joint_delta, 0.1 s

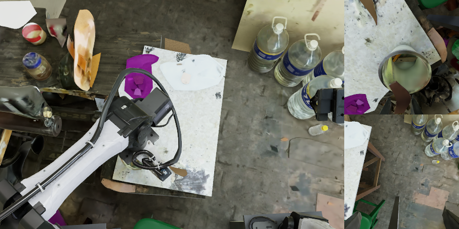R joints -13 77 99 -85 -5 -11, 273 -354 330, 47 -2 -88, -1 -100 1, 92. L joints -44 102 88 -79 -3 96, 236 95 153, 1 7 -100, -64 76 5, 21. Camera 51 3 915, 34 -1 -94, -5 -100 -1

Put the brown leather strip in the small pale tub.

L531486426557511542497
